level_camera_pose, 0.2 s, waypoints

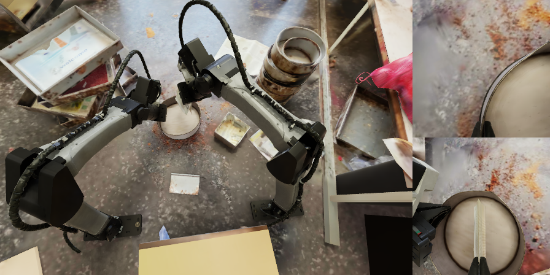R -55 509 352, -43 85 30, 85 26 46, 2. L -173 617 349, 6 87 48, 99 0 -13, 5. Camera 714, 3 93 36, 100 -3 0
R486627338457585530585526546002 L457654337506587548599500487005

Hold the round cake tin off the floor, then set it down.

R486629338458586529585526546000 L457654337506587548599500487000
